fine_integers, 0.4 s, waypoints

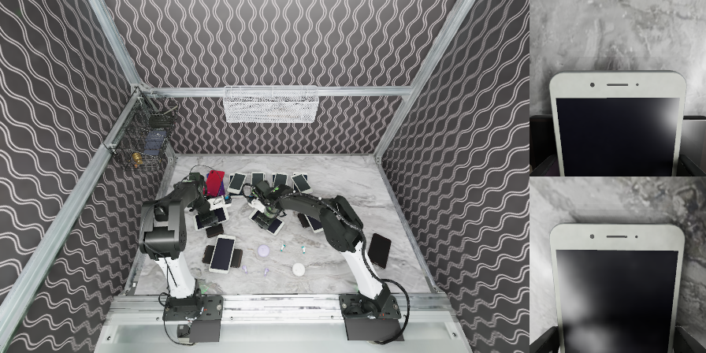R 339 50 18, 12 18 -98, 81 -59 -1, 78. L 347 283 38, 9 -22 -97, -94 -35 -1, 78. Camera -116 61 900, 62 -1 -78, -1 -100 0
33929,4960,1782,-26976,-13642,-2917,7834,34682,28294,3751,24622,-17078,3005,7838

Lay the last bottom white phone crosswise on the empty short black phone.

31972,-3437,10118,-26302,-14072,-4282,3774,34609,28402,3829,24590,-17034,2848,9018
